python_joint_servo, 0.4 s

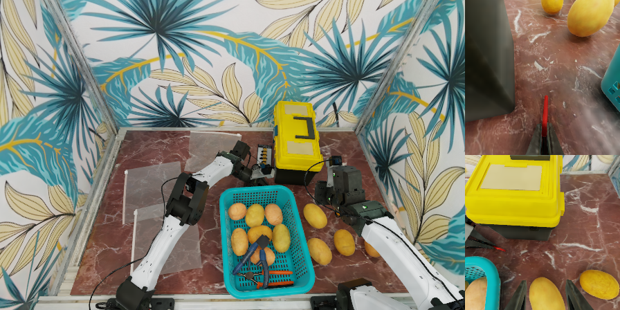R joints 10 60 45 -26 10 8, 324 -269 182, 75 -2 -66, -3 -100 0, 38. L joints -30 158 133 -41 57 63, 424 -114 13, -24 -83 -50, -96 29 -1, 4. Camera -120 49 895, 63 -2 -78, -2 -100 2
right.servo_j([0.182, 1.051, 0.791, -0.455, 0.174, 0.148])
right.gripper.move(0.038)
left.servo_j([-0.530, 2.760, 2.329, -0.712, 0.988, 1.102])
left.gripper.move(0.004)

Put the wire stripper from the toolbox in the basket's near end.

left.servo_j([-0.519, 2.724, 2.228, -0.518, 0.941, 0.959])
left.gripper.move(0.000)
